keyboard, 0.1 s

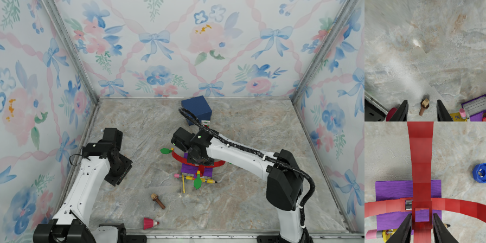R 83 769 416, 16 92 36, 98 -10 -18, 28. L -228 757 338, 1 99 16, 52 -14 84, 37. Camera 881, 0 78 62, 100 0 0

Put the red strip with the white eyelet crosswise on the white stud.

R> d1 f6 x4
